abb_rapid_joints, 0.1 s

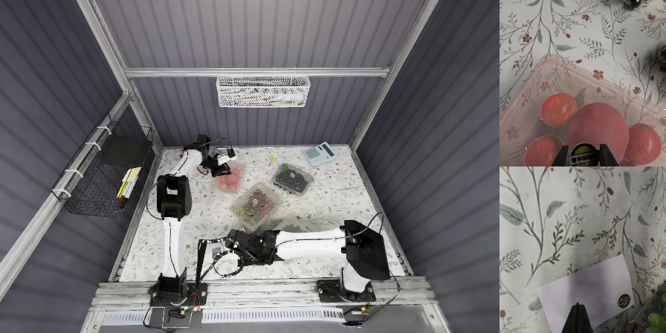R joints 75 100 65 -24 10 -27, 133 97 74, 28 44 -85, 94 8 35, 0. L joints -7 135 118 -55 40 62, 508 144 88, 17 -65 -74, -97 -26 0, 23. Camera -118 47 879, 64 -1 -77, -2 -100 0
T_ROB_R: MoveAbsJ [75.3,99.8,64.8,-24.3,10.2,-26.5], vmax, fine, tool0;
T_ROB_R: g_MoveTo 0.0;
T_ROB_L: MoveAbsJ [-6.6,135.3,118.3,-54.9,39.8,62.3], vmax, fine, tool0;
T_ROB_L: g_MoveTo 23.2;

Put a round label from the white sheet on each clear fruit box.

T_ROB_L: g_MoveTo 10.7;
